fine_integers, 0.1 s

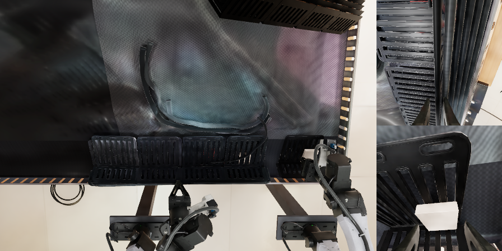R 281 -287 48, 20 3 -98, -10 -99 -5, 58. L 225 171 141, 58 3 -81, -81 1 -58, 14. Camera 603 157 1126, -18 -1 -98, 0 -100 1
28135,-28694,4833,-30855,1600,-3155,5792,22468,17116,14109,-18565,18549,-5618,1449

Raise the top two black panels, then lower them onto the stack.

29228,-27841,11804,-30824,1315,-4310,5852,21986,16821,14578,-18581,18763,-5649,1601
